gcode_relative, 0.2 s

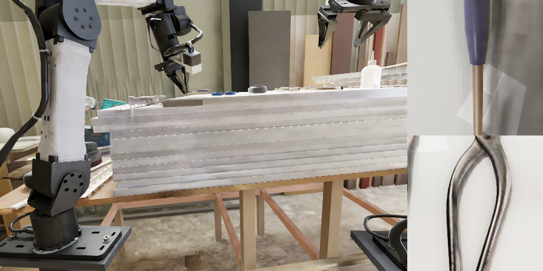R 280 -258 352, 61 9 -79, 14 -99 -1, 82. L 324 133 262, 19 -24 -95, -60 74 -31, 3. Camera -305 11 253, 97 12 -20, 11 -99 -5

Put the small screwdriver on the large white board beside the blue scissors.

T2 G91 G1 X-0.2 Y-0.1 Z-0.9 A0.0 B0.0 C0.0 S0.0
